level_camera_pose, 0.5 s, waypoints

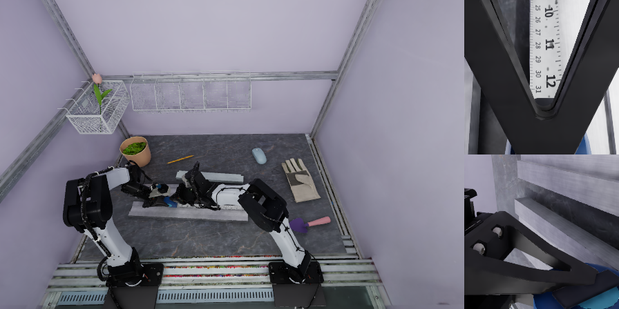R -264 788 398, -88 47 5, 47 88 -2, 0. L -294 826 399, 71 70 -4, -6 0 -100, 28. Camera 877, 0 77 63, 100 0 0
R434697350412547505547588498000 L426707350571570496494500400028

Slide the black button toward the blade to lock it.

R439704349412547505547588497000 L427707350571570496494500400000
